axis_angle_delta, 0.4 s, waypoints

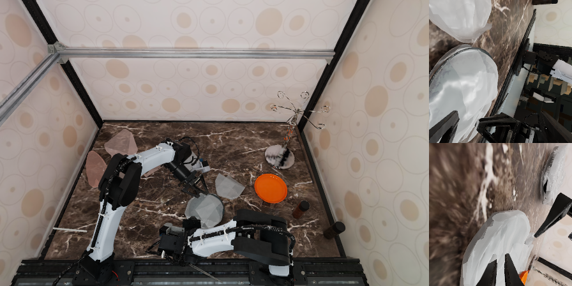R 179 4 42, 78 2 -62, 62 0 78, 7. L 267 -26 93, -55 -69 -48, -27 -39 88, 94. Camera -114 -64 893, 63 -2 -78, 0 -100 2

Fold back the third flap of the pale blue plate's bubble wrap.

right position: -0.2 -0.2 -0.6; rotation: -0.52 0.83 0.21 2.2; gripper: 0.8
left position: 0.0 -0.6 -0.9; rotation: -0.61 -0.69 0.40 2.1; gripper: 9.5
